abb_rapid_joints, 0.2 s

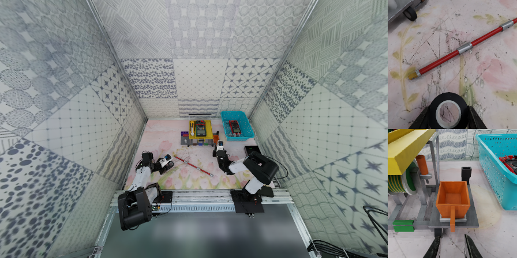R joints 41 96 23 52 38 14, 349 -145 84, 95 0 -31, 0 -100 0, 25. L joints 16 59 23 -35 47 69, 206 238 68, 40 -64 -65, -86 -51 -3, 41. Camera -113 57 887, 63 -1 -77, -1 -100 0
T_ROB_R: MoveAbsJ [40.6,96.3,22.9,51.8,37.8,13.7], vmax, fine, tool0;
T_ROB_R: g_MoveTo 25.2;
T_ROB_L: MoveAbsJ [16.4,58.9,22.9,-34.8,46.6,69.4], vmax, fine, tool0;
T_ROB_L: g_MoveTo 41.0;

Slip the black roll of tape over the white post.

T_ROB_R: g_MoveTo 26.2;
T_ROB_L: MoveAbsJ [-0.3,61.6,25.7,-13.6,34.2,32.1], vmax, fine, tool0;
T_ROB_L: g_MoveTo 29.8;
